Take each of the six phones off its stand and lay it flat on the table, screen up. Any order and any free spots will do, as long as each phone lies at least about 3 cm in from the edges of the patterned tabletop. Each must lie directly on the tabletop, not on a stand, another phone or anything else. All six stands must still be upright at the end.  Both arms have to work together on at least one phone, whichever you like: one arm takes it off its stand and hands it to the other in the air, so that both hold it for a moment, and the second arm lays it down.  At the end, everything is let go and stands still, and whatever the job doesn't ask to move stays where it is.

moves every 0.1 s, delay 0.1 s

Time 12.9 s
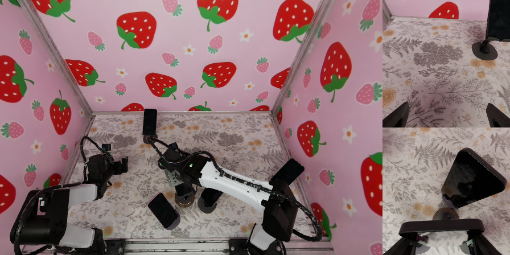C551 R484683340481586547593500538072 L408705374503551586600497498096

L549463454501524509500
R504492498498502501490 L551469450499525510500
R508484496496504503490 L551473449497525510500
R513480498493508505490 L553474452497523510500
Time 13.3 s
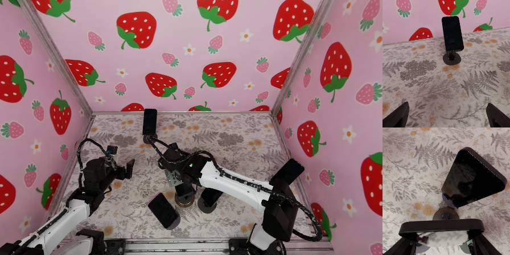C551 R484683339481586547593501538072 L424687362522543588596505474096

R518479501491512507490 L553470456500521510500
R522482503488518510490 L554472457503519511500
R523485503485522512490 L551475458506515512500
R520490501483526514490 L549476461509513513500
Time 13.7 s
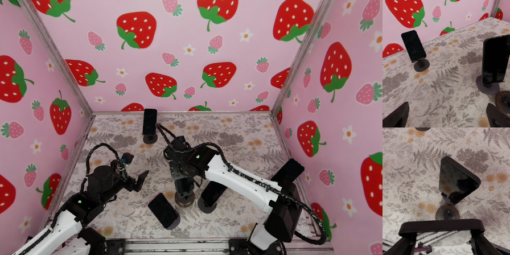C551 R488676341479588543596510525072 L447677346544542579583513447096

R516492500482528516490 L546474466511510512500
R512495498482529518490 L543472472513507511500
R510496498482531520490 L543473475514507510500
R507496498482531521490 L538478480513505509500
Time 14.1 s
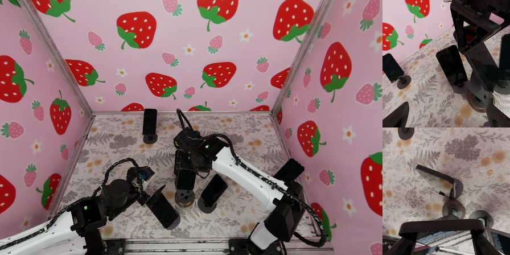C551 R493674343477591535596526495072 L466670330556540572568527432096

R505497497482531522490 L534478485513504506500
R503499497480530522490 L526479493511502503500
R503502497479528522490 L522478499510501500500
R501504497480524520490 L512480503507500498500
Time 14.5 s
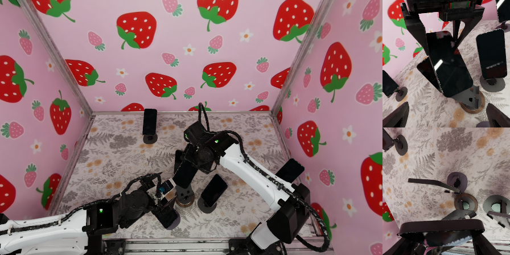C551 R496671344468590529582541461072 L478670323558541570558540429096

R499504496482520519490 L507483503505499497500
R497503495486514516490 L503483502504499496500
R496501496489510513490 L503484502504499496500
R496501497493506509490 L503484501503499496500
